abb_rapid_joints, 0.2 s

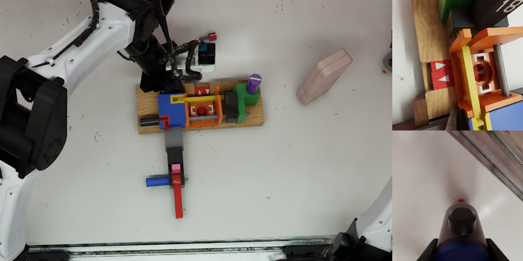R joints -22 133 120 -78 -1 26, 415 -476 80, -1 1 -100, -76 -65 0, 50. L joints -31 134 110 -66 34 61, 341 -8 55, -28 -48 -83, -96 10 27, 0. Camera 0 0 854, 31 -5 -95, -3 -100 4
T_ROB_R: MoveAbsJ [-22.5,132.9,120.3,-78.5,-0.8,26.4], vmax, fine, tool0;
T_ROB_R: g_MoveTo 49.7;
T_ROB_L: MoveAbsJ [-30.8,133.8,110.1,-66.3,34.1,61.1], vmax, fine, tool0;
T_ROB_L: g_MoveTo 0.0;

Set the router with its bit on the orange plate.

T_ROB_R: g_MoveTo 6.8;
T_ROB_L: MoveAbsJ [-32.5,130.3,103.8,-62.8,34.6,58.9], vmax, fine, tool0;
